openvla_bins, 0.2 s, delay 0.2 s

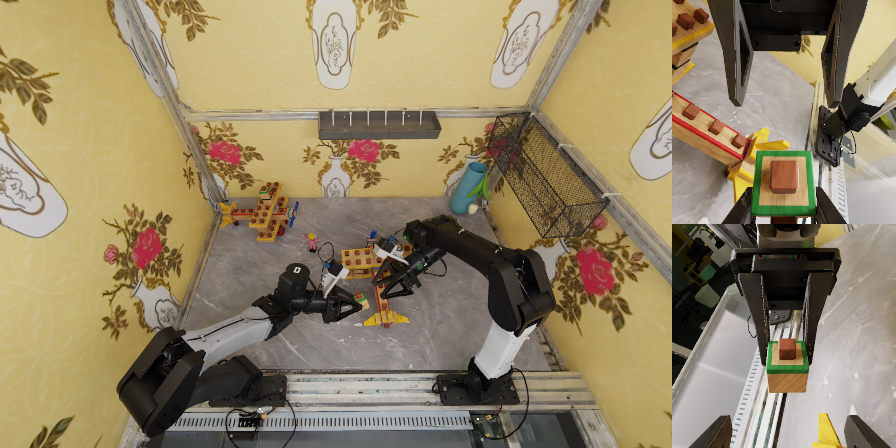R 120 171 743, -81 59 0, -20 -27 94, 63. L 51 211 739, 96 12 24, 20 26 -94, 31. Camera 882, -2 -65 -76

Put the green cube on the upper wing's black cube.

128 128 128 128 128 128 184 128 128 127 129 129 128 0
